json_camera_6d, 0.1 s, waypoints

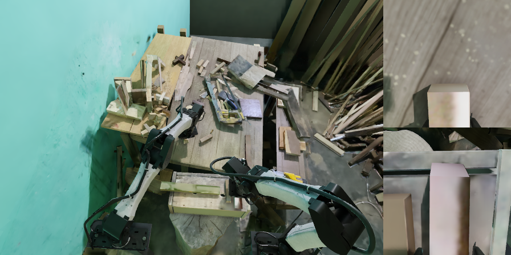R 189 260 934, 0 38 92, 100 6 -3, 36. L -37 48 1222, -15 37 92, 95 -19 23, 27. Camera 1076, 1 -56 -83
{"right": {"position": [0.189, 0.260, 0.934], "rotation": [0.066, -0.922, 0.381, 0.998, 0.059, -0.029], "gripper": 0.036}, "left": {"position": [-0.037, 0.048, 1.222], "rotation": [-0.262, -0.911, 0.320, 0.954, -0.193, 0.230], "gripper": 0.027}}

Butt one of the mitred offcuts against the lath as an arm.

{"right": {"position": [0.189, 0.258, 0.931], "rotation": [0.066, -0.922, 0.381, 0.998, 0.059, -0.029], "gripper": 0.035}, "left": {"position": [-0.037, 0.047, 1.220], "rotation": [-0.261, -0.910, 0.322, 0.954, -0.191, 0.233], "gripper": 0.010}}
